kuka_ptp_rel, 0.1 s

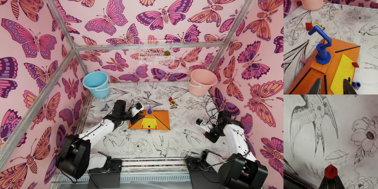R joints -26 60 39 -64 -4 -69, 149 -359 87, 12 3 -99, 68 -73 5, 9. L joints -24 76 39 0 41 28, 277 67 167, 31 -84 -45, -94 -33 -2, 29. Camera -118 65 872, 63 0 -78, -2 -100 -2

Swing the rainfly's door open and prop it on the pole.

R: PTP_REL {A1 1.72, A2 -1.73, A3 -0.27, A4 0.32, A5 -1.52, A6 3.14}
R: GRIP(0.0)
L: PTP_REL {A1 -1.04, A2 -1.62, A3 -1.57, A4 1.83, A5 -2.91, A6 -1.98}
L: GRIP(30.0)
